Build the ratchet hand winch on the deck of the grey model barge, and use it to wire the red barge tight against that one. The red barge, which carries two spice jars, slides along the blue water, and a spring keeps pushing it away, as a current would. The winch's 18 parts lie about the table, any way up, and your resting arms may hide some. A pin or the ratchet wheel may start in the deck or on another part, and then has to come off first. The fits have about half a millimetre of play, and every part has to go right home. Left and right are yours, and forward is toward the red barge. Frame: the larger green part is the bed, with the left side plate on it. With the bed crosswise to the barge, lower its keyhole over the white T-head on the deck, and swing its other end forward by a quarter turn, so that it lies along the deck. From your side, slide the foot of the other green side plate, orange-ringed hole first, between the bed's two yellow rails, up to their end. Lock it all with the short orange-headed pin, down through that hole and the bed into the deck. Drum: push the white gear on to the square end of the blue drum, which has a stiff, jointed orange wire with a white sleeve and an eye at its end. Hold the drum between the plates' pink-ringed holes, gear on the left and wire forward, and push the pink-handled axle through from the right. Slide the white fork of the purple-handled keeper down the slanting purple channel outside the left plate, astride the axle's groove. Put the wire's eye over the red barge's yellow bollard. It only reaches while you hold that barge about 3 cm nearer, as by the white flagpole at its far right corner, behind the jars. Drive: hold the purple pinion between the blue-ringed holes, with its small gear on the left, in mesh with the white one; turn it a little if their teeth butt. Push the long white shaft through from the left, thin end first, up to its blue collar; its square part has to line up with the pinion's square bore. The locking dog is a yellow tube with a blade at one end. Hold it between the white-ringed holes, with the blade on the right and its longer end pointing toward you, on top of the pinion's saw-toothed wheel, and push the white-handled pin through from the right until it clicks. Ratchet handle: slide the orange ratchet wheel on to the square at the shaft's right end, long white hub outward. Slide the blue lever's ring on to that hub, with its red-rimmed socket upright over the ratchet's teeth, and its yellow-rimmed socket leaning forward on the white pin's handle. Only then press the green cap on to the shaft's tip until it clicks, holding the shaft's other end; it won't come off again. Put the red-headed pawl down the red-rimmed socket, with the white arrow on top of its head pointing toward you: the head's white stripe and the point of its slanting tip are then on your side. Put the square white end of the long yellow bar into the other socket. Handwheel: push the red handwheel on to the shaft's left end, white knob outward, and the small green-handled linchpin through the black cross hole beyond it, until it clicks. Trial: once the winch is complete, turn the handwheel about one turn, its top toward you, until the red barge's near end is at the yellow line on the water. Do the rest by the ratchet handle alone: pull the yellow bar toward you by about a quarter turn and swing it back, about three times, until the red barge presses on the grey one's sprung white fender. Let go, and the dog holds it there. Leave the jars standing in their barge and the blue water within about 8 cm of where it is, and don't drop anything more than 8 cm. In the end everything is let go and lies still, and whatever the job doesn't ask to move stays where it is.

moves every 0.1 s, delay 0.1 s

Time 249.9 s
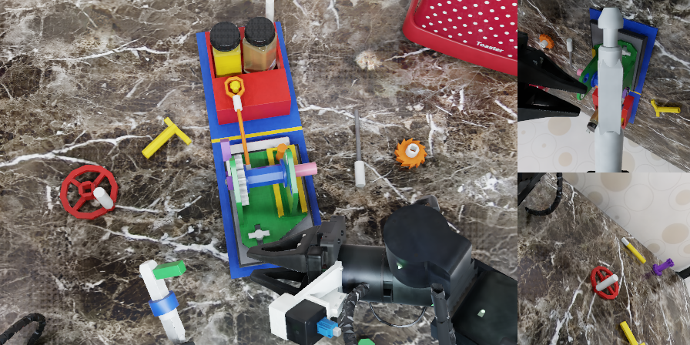C569 R499664283405529513490434574026 L485646259535576555413548489011

L537529513512507500490
L517553524513505508490
L504560528512504511490
L496550525510504509490
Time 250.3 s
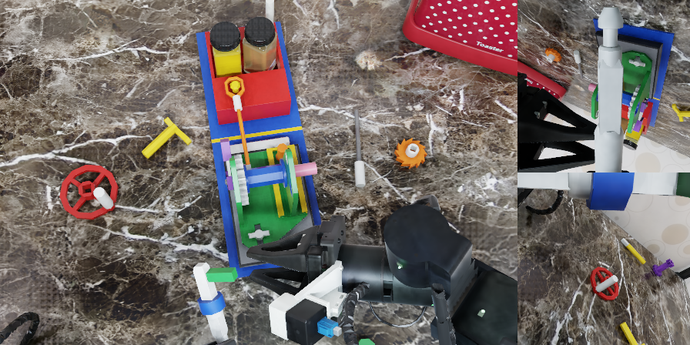C569 R499663283405528513490434574026 L492661262531574560408539500011

L493541523509504506490
L493528520507503503490
L492523518506502501490
L495513514505501500490
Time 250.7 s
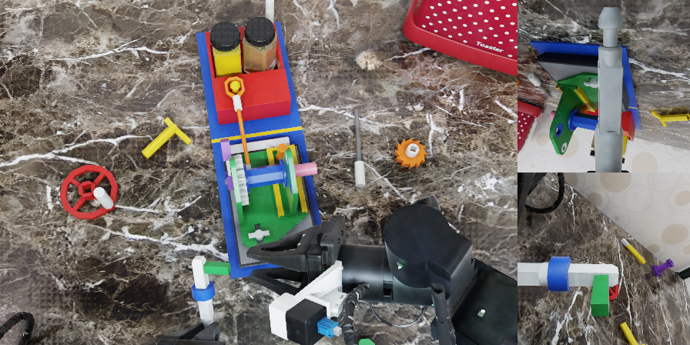C569 R499663283405528513490434574026 L486680269520574564403522505011

L496507511505500499490
L500497508504500497490
L502493507504500495490
L503490506503499495490
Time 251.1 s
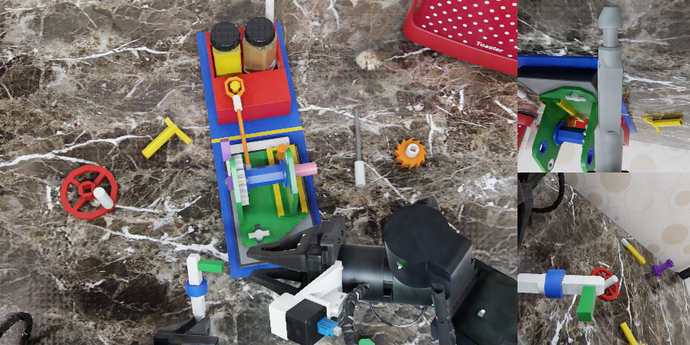C569 R499663283405528513490434574026 L483686271518574564402518507011

L504489506503499495490
L503489506503499495490
L503489506503499495490
L503490505503499496490
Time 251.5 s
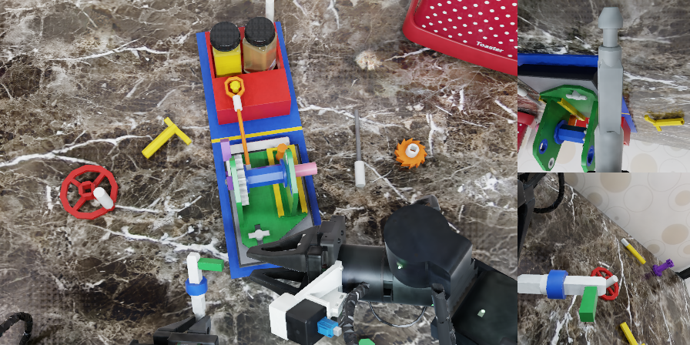C569 R499663283405528513490434574026 L483685271519574565402519507011

L503493503502499497490
L502496501
L502497500
L502498500
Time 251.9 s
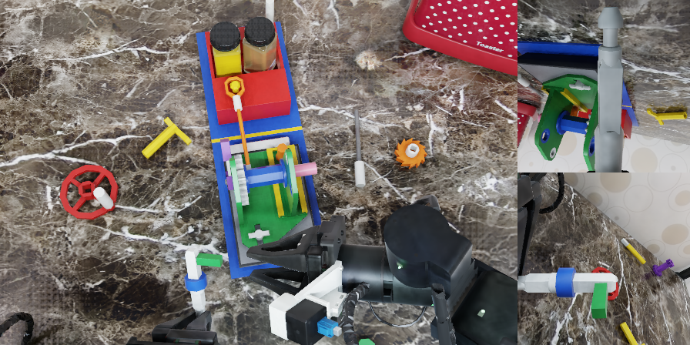C569 R499663283405528513490434574026 L483683272520572567402521507011

L502498500
L502498499
L502499499
hold
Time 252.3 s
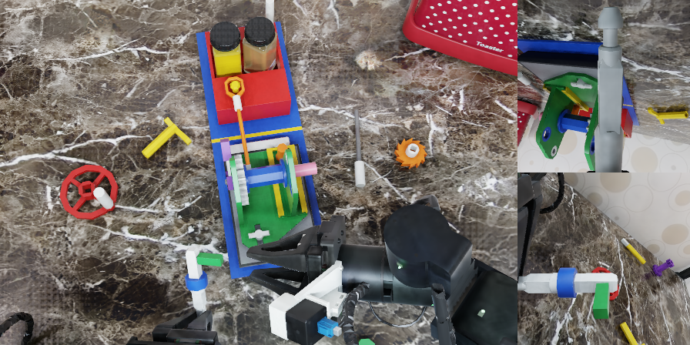C569 R499663283405528513490434574026 L484683272521572567403522507011

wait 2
R497498501501500501500
R495497502502499503500
R493498503503499504500
R492497503504498506500
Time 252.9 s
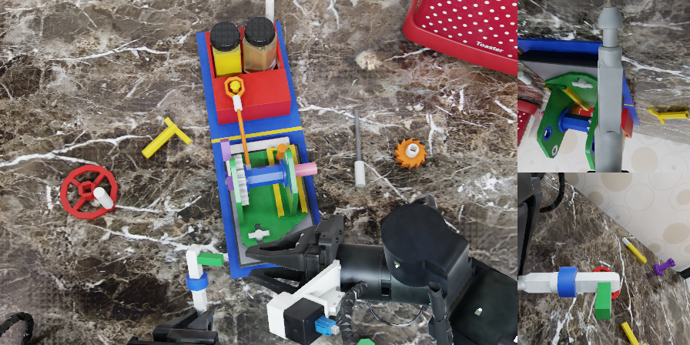C569 R499664284405529513490434574026 L484683272521572567403522507011

R490497501504497506500
R489496500504497506500
R487495500503498505500
R486495500503499504500
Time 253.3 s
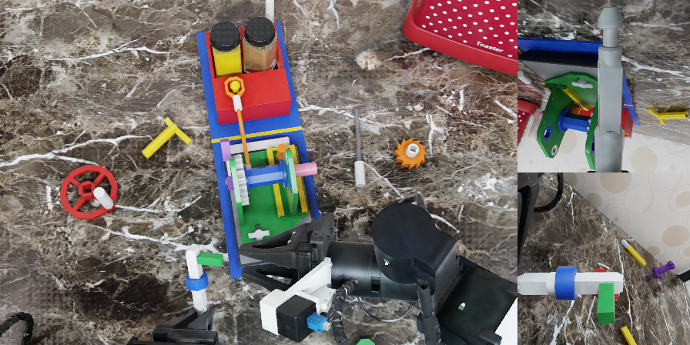C569 R496667285404527512491433574026 L484683272521572567403522507011

R485495500502499503500
R484494501502500503500
R484492503502501504500
R482489503503501504500
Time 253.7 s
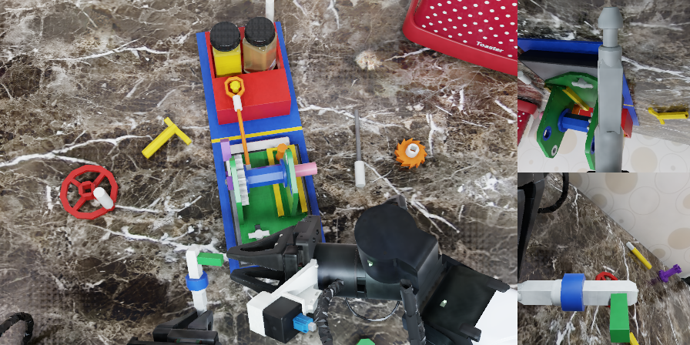C569 R493670284404528510489433574026 L484683272521572567403522506011

R482486504503501505500
R482484505503501505500
R484483504503501505500
R485484503503500505500
